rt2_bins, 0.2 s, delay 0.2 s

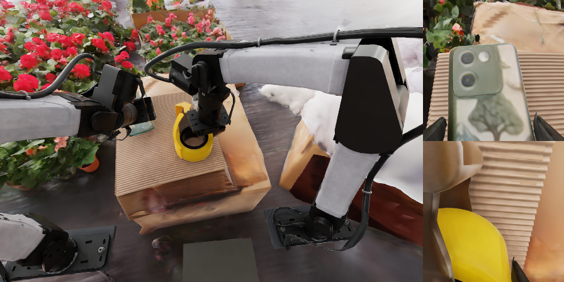R 256 -47 341, 7 2 -100, 23 -97 0, 30. L 354 160 353, 74 -2 -67, 10 -99 13, 82. Camera -77 -1 790, 57 -11 -82, -11 -99 5

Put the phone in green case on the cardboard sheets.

0 128 128 128 128 128 128 255 128 128 123 128 128 128 137
